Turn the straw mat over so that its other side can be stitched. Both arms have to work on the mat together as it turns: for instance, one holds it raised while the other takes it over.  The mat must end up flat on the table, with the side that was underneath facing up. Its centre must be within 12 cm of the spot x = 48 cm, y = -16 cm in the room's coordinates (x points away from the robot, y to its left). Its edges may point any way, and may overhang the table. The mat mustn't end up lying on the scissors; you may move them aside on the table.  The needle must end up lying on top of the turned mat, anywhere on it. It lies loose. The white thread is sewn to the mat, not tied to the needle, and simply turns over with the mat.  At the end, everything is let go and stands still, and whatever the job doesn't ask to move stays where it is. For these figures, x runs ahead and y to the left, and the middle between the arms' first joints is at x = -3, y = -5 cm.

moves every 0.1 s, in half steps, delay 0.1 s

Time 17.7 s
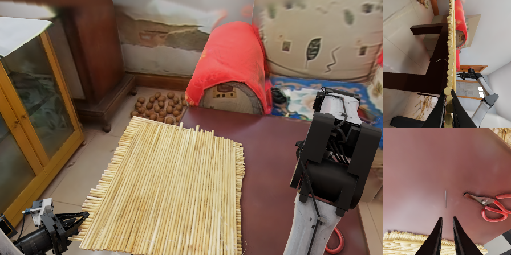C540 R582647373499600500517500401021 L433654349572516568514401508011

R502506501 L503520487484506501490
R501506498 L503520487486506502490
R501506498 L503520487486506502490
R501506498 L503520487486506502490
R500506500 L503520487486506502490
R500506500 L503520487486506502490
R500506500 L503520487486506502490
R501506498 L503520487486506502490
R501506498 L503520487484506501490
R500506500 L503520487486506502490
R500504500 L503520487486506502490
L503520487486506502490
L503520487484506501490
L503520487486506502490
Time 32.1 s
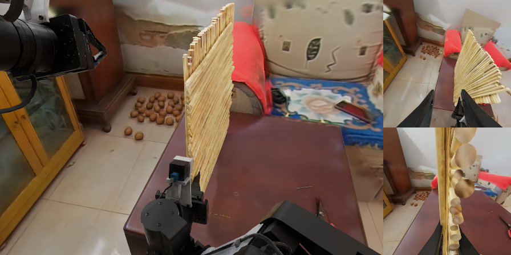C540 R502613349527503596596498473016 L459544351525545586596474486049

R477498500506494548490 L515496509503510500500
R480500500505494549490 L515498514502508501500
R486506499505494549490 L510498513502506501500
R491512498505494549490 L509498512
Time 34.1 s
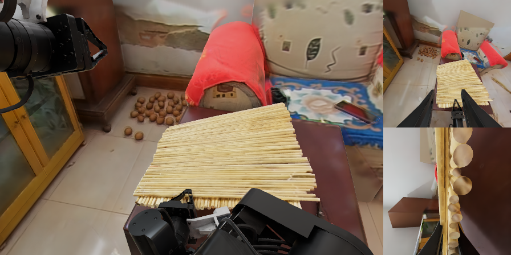C540 R498629348523518596513597479016 L461543351530544585595474480049

R471534505478498516514
R489556501464490500514
R497576498451478488532
R498580496447470484520
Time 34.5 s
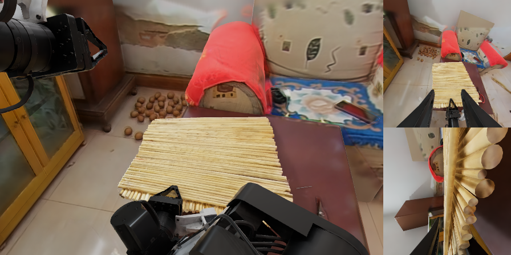C540 R491631349517527595495596473034 L461543351530544585595474480049

R496562495457474484510
R491558493458472482514
R489554491460472479514
R492550494460472479507
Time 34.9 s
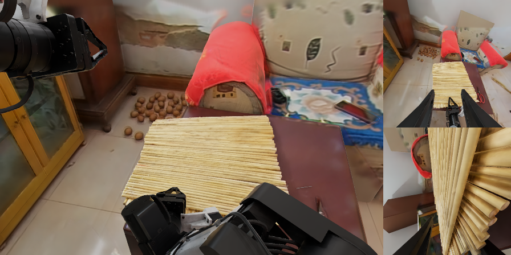C540 R491638350508541591497591459055 L461543351530544585595474480049

R496540492469478478500
R497538490472480478507
R499536489474480478507
R501538488472480478500
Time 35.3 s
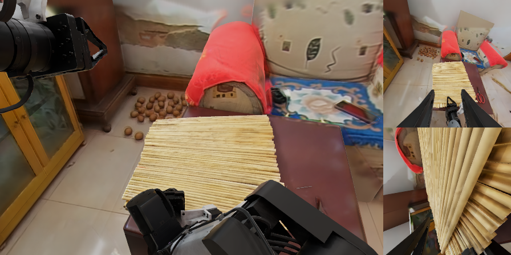C540 R489642350500552585502585448067 L461543351530544585595474480049

R501540488472480478500
R501540488472478478500
R504536488474482478500
R507534488480486477500
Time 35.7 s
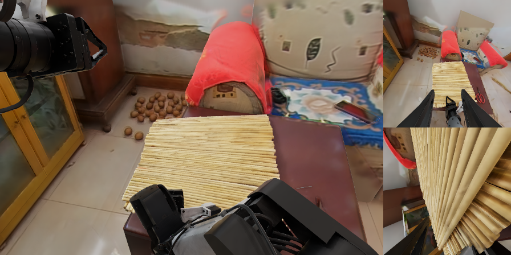C540 R488645350495558581506581442069 L461543351530544585595474480049

R508528486484488478500
R510524487486490479500
R511522489488492480500
R511522489488492480500
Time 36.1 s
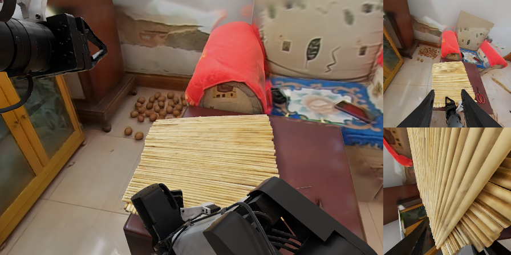C540 R487646350494561579509579440069 L461543351530544585595474480049

R512520491489494481500
R511516493491496485500
R509512495495498491500
R506506495
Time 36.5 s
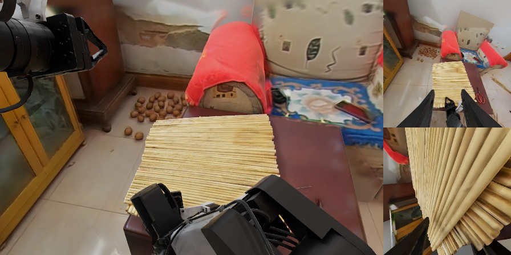C540 R488648349496564577516576437069 L461543351530544585595474480049

R504504498
hold
hold
hold
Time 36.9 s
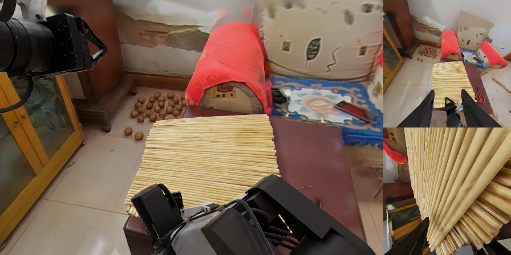C540 R488649349496565576517575436069 L461543351530544585595474480049

R501500483
R499498466
R498498450
R500496442
R508480448497506500500
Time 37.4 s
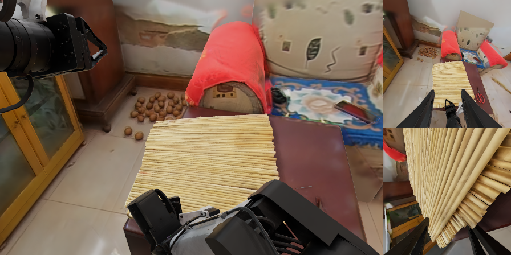C540 R487649345495566575519575436069 L461543351530544585595474480049

R517466452493508499500
R540458465480508497500
R556452477470506497500
R572470495464504495460
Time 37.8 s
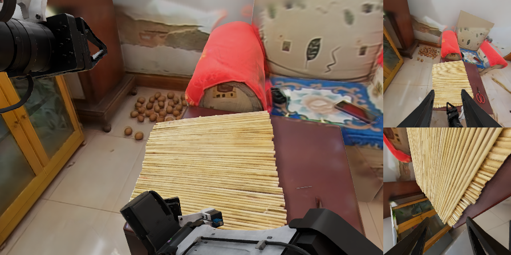C540 R488640341495565575516575436069 L461543351530544585595474480049

R581496500458498492460
R574518496456492491472
R565520498456486494492
R558514504461484498500
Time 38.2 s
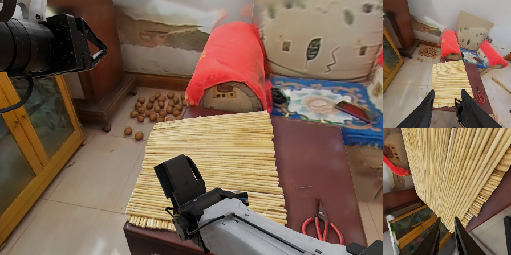C540 R501634346501573568511567427026 L461543351530544585595474480049

R555512510463484499500
R555514510463484502500
R554516509463484502500
R554516509465484503500
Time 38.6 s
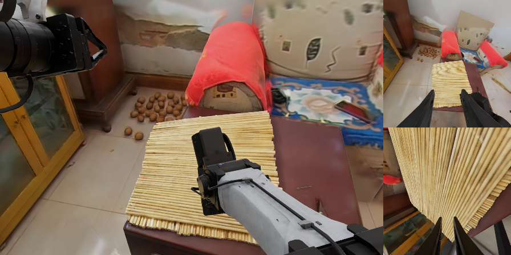C540 R516633353503583555512555417023 L461543351530544585595474480049

R555520505466486504500
R556522503465486506500
R557526501465488506500
R559526503467488507500
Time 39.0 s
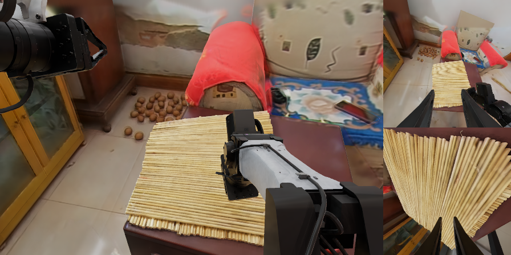C540 R529634358503590543513543410023 L461543351530544585595474480049

R557526501467488507500
R557524501467490507500
R556522503467490507500
R557522501468492508500
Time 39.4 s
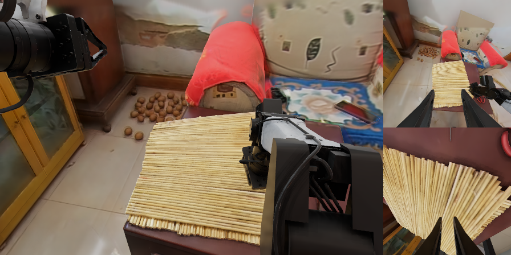C540 R541636362503594533513532406023 L461543351530544585595474480049

R558524500467494507500
R558524497465494509500
R558524497465494509500
R558524494465496509500
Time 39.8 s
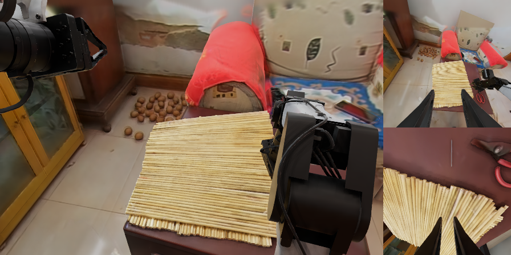C540 R557638369503598521514520403023 L461543351530544585595474480049

R559528493465496509500
R557532491464496507500
R548532487467496507500
R540538481471498508500
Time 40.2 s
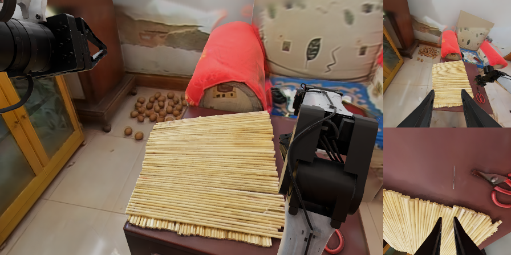C540 R571640375503599512515511402023 L461543351530544585595474480049

R528540476475498509500
R524542478478498508500
R510534480482498506500
R505532481485500506500
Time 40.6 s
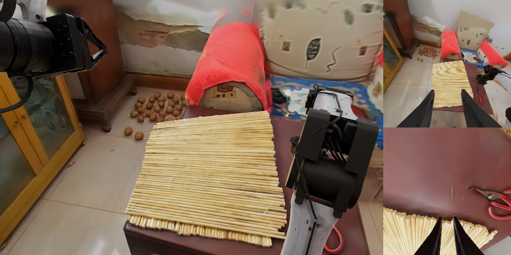C540 R579645376502600505515505401023 L461543351530544585595474480049

R501528483487500507500
R503526487489500507500
R504528485489500507500
R499528482489502507500
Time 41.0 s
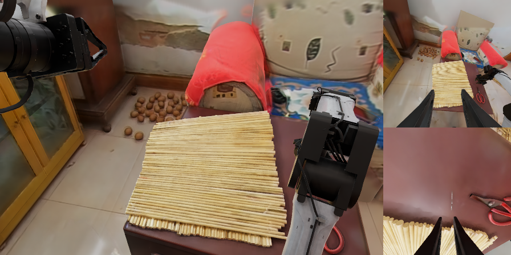C540 R582647376503600504516504401023 L461543351530544585595474480049

R498526486489502507500
R499526489489502507500
R500526490491500505500
R494524485489500507500
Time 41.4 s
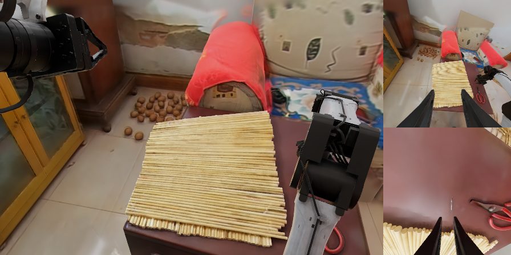C540 R584649377503600504516503401023 L461543351530544585595474480049

R488520483489502507500
R487516485491502508500
R485514483491502508500
R485514483491502508500
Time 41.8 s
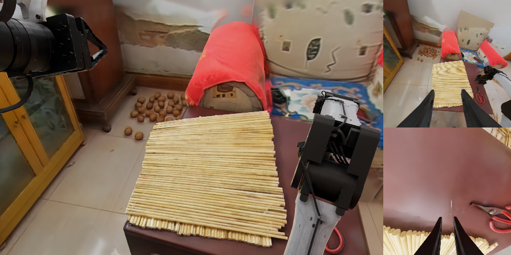C540 R585650376503600503516503401023 L461543351530544585595474480049

R484514485491502508500
R485514486492502507500
R487510490494502505500
R489504494
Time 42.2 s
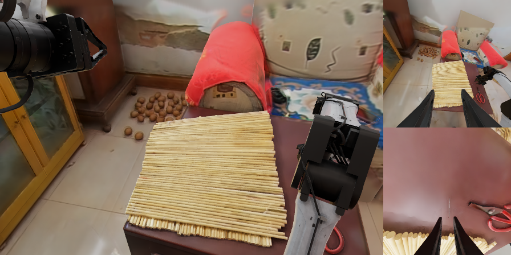C540 R584651375501600500516500401023 L461543351530544585595474480049

R492502497
R494502501
R496502502
hold
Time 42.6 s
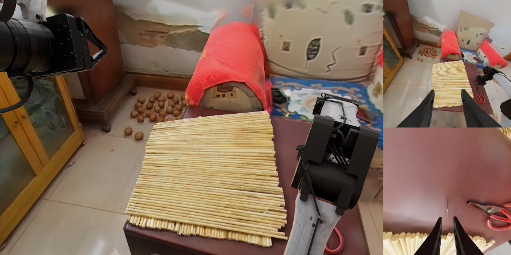C540 R584652374500600499516499401023 L461543351530544585595474480049

hold
hold
R500510500
R499520502
R500522500
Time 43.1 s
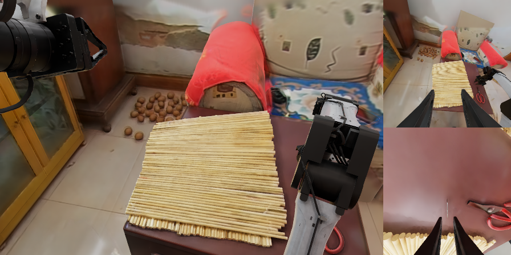C540 R584652374500600499515499401023 L461543351530544585595474480049

R498526499
R500526500500498500500
R500526500
R500526503
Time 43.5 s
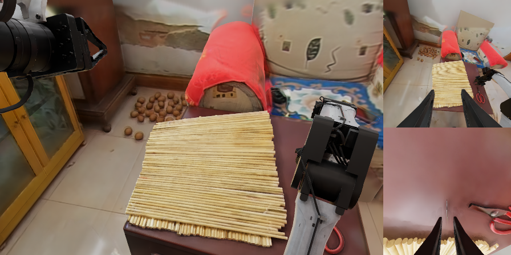C540 R584655374499600499515499401023 L461543351530544585595474480049

R500526500
R500524500
R498518499
R500512500
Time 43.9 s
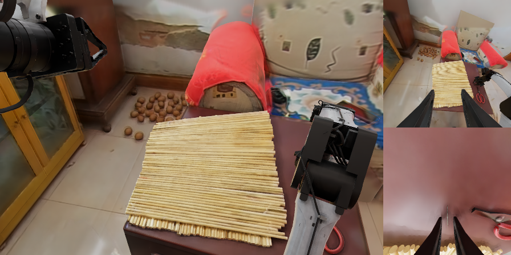C540 R584657374499600499515499401023 L461543351530544585595474480049

R500508500
R500508500
R498508499
R498506499
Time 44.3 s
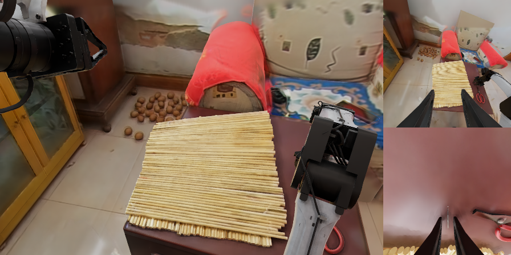C540 R584658374500600499515499401022 L461543351530544585595474480049

R498506499
R500506497
R498506499500498500477
R498506499500498500477
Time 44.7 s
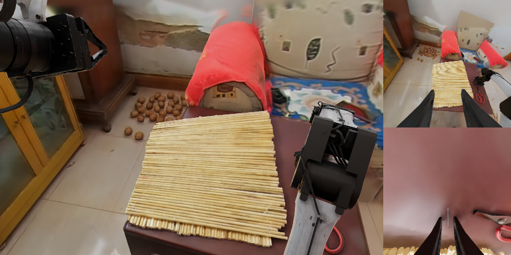C540 R584658375500600500515500401015 L461543351530544585595474480049

R497506490497498500493
R497504488
R497506488
R497506488
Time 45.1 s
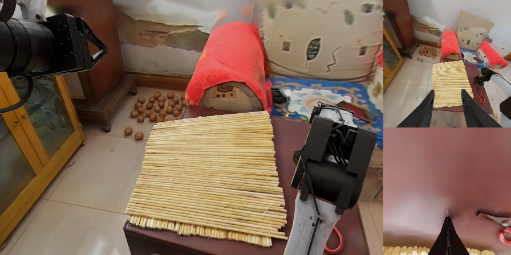C540 R584658376500600502515502401001 L461543351529544585595474480049

R497506488
R497506488
R499494489
R497482490
R495462491494498501500
R491444493494494501500
R478428498498482499500
R462424501498470499500
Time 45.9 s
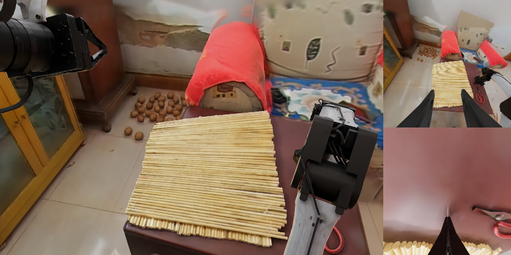C540 R583655375499600500516500401001 L461543351529544585595474480049

R441426497498456499500
R432418503502448497500
R429420503506444495500
R426434501508442496500
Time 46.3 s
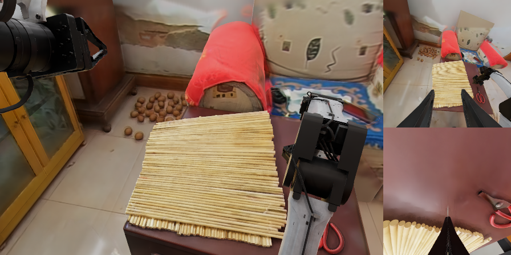C540 R574651375497600497536498407001 L461543351529544585595474480049

R424454497505442496500
R425464502508442496500
R427466509508442496500
R426464514511440496500
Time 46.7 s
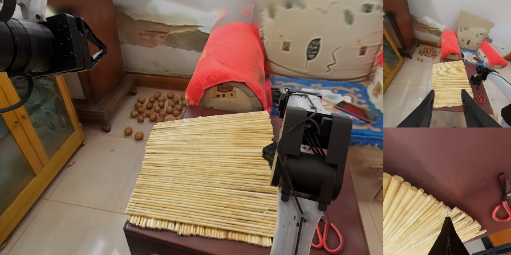C540 R560649373497600494561497421001 L461543351529544585595474480049

R434462517514446495500
R443464511514456495500
R455464513514464495500
R477462513512476497500
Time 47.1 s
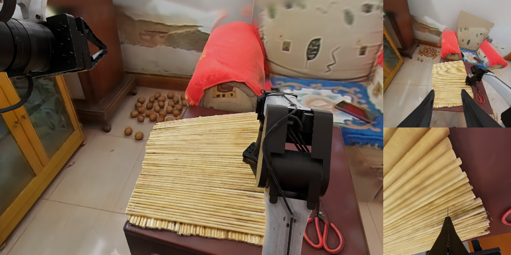C540 R548650373497600494580498440001 L461543351529544585595474480049

R482466514511486496500
R483468512511492496500
R481470511511494496500
R480470510510494497500
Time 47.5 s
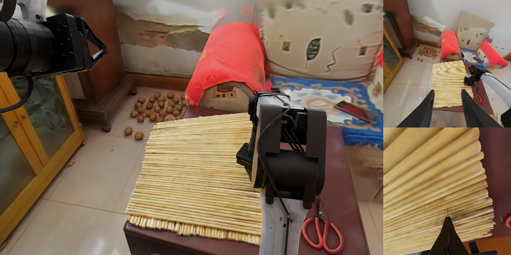C540 R545650374498600495584499445001 L461543351529544585595474480049

R484466511511496496500
R486464512511498496500
R485466509511498496500
R487466510511498496500
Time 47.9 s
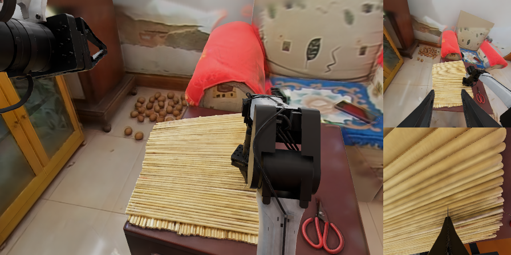C540 R541652374498600494586499448001 L461543351529544585595474480049

R493464509511500496500
R497462510510500497500
R500462510510502497500
R501462508510502497500
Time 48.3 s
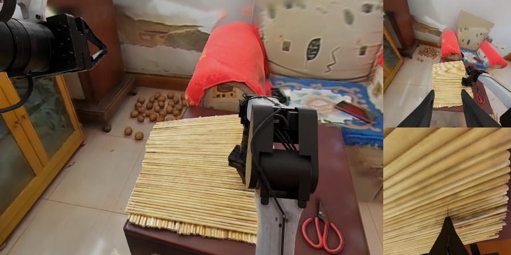C540 R539652374498600495586499449001 L461543351529544585595474480049

R501462508510502497500
R501462508510502497500
R501466508510500497500
R501476506507500498500
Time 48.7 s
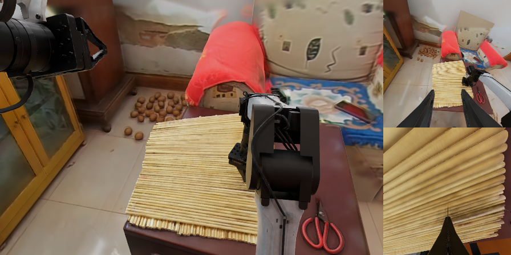C540 R540650374498600496586500449001 L461543351529544585595474480049

R500490503
hold
hold
hold
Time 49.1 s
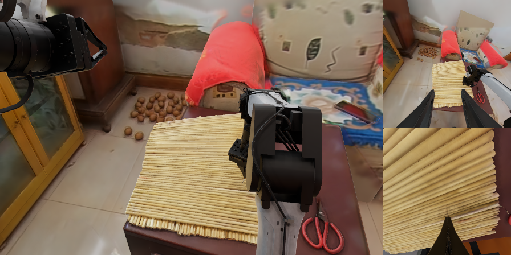C540 R539647375499600500586501449001 L461543351529544585595474480049

hold
R500510500
R500518500
R500522500
R500528500
R500530500
R500532500
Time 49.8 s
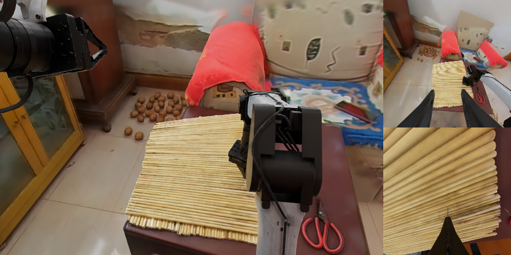C540 R540648375500600500586501449001 L461543351529544585595474480049

R500532497
R500528497
R500524497
R500520497496500499522
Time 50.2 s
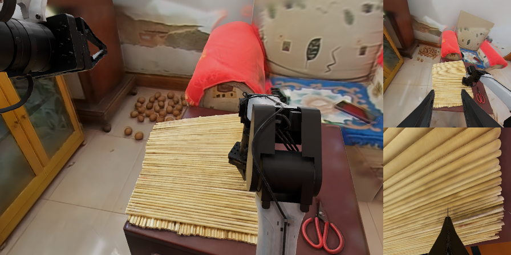C540 R540650375500600501586501449001 L461543351529544585595474480049

R500520497494500501522
R500520497494500501515
R500520497
R500514497
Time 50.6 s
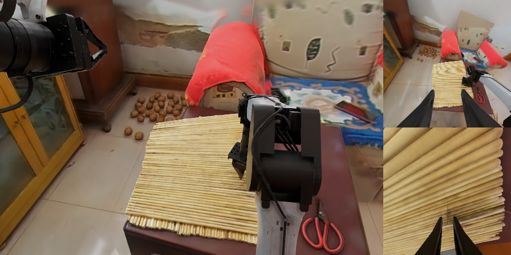C540 R540651375500600500586500449021 L461543351529544585595474480049

R500506500
hold
hold
hold
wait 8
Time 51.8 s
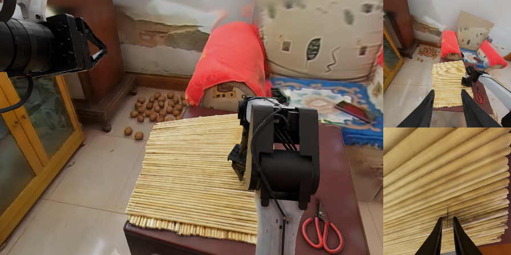C540 R540652375500600499586500449021 L461543351529544585595474480049

hold
R499474494
R497448490
R496420479
R494400465
R489380446
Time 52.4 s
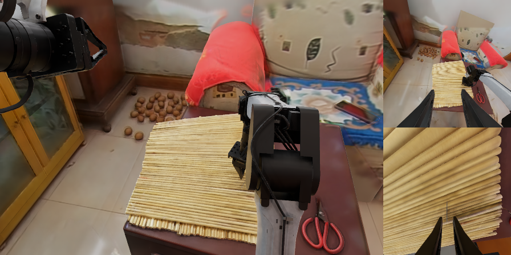C540 R539648374499600497586499449021 L461543351529544585595474480049

R488366435
R489400449
R491440465
R492478481
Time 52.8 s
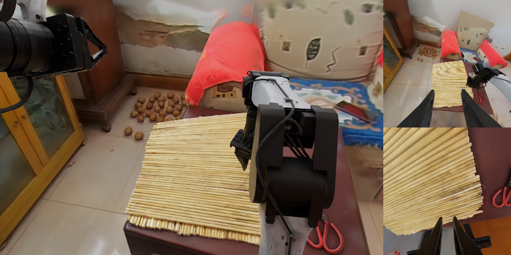C540 R539633368500600499586500449021 L461543351529544585595474480049

R495490491
R495490494
R496490495
R497490498
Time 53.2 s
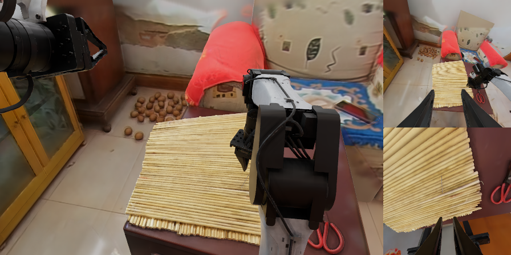C540 R538631366500600498586499449021 L461543351529544585595474480049

R497490498
R498490499
R498492499
R500494497
hold
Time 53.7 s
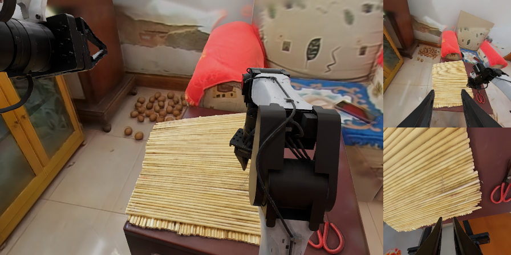C540 R538630366500600498586500449021 L461543351529544585595474480049

hold
R500506497
R501506498
hold
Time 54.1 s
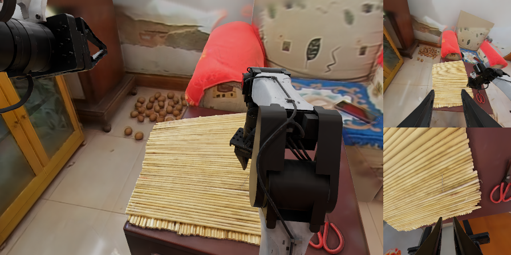C540 R538629365500600499586500449021 L461543351529544585595474480049

hold
hold
hold
hold
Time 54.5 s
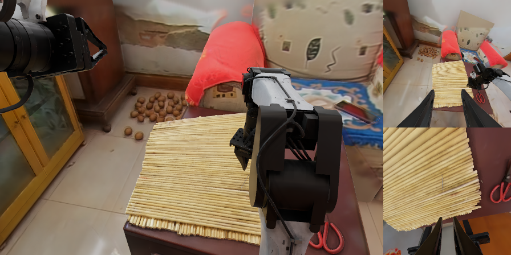C540 R538629365500600499586500449021 L461543351529544585595474480049

hold
hold
hold
hold
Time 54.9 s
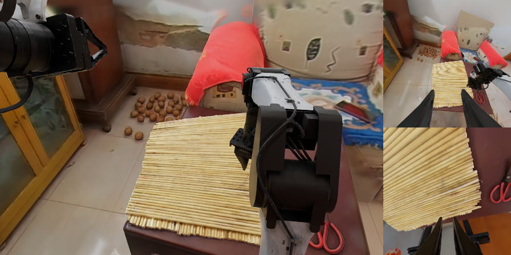C540 R538629365500600499586500449021 L461543351529544585595474480049

hold
hold
hold
hold
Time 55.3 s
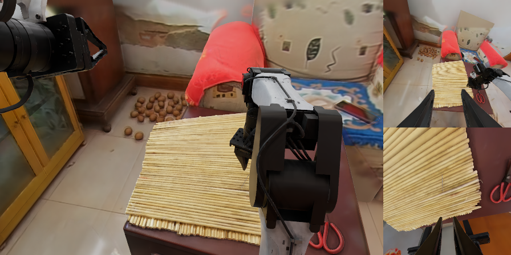C540 R538629366500600499586500449021 L461543351529544585595474480049

done
